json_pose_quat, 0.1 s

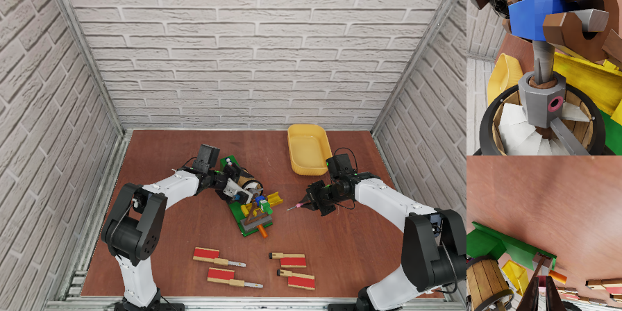R 321 -168 98, 22 50 -84, -82 -37 -44, 10. L 369 25 128, 18 -82 -55, -56 37 -74, 71. Camera -131 70 901, 63 0 -77, 0 -100 0
{"right": {"position": [0.321, -0.168, 0.098], "rotation": [0.284, -0.828, 0.482, 0.035], "gripper": 0.010}, "left": {"position": [0.369, 0.025, 0.128], "rotation": [0.066, 0.304, -0.826, 0.470], "gripper": 0.071}}

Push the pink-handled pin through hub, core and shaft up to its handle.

{"right": {"position": [0.358, -0.138, 0.161], "rotation": [0.411, -0.790, 0.455, -0.021], "gripper": 0.000}, "left": {"rotation": [0.066, 0.305, -0.826, 0.470], "gripper": 0.029}}
